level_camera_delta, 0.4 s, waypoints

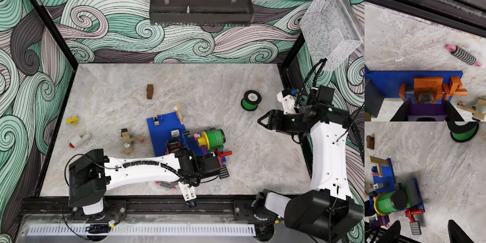R 307 669 359, -41 81 42, 89 45 0, 58. L 5 794 214, -7 96 27, -96 1 -27, 44. Camera 890, 1 88 48, 100 -1 0

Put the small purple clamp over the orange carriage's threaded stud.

R500500500500500500499 L500511503496499499456
